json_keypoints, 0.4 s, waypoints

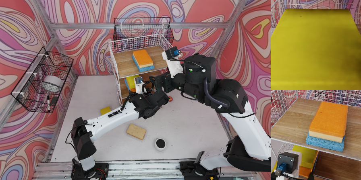R 271 -56 484, 79 49 -37, 53 -85 0, 90. L 335 41 296, 89 30 -34, 31 -95 -1, 65. Camera -107 51 857, 62 -1 -78, -2 -100 0
{"right": {"points": [176.9, -114.2, 528.7, 242.4, -8.7, 483.6, 300.5, -102.6, 483.7]}, "left": {"points": [227.9, 5.0, 337.5, 348.0, 0.2, 295.5, 321.6, 80.9, 296.7]}}

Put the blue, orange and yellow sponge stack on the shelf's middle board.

{"right": {"points": [176.7, -114.6, 529.4, 242.0, -8.9, 484.0, 300.5, -103.2, 484.4]}, "left": {"points": [236.5, 4.4, 318.6, 353.8, 0.3, 273.7, 333.0, 71.7, 274.5]}}
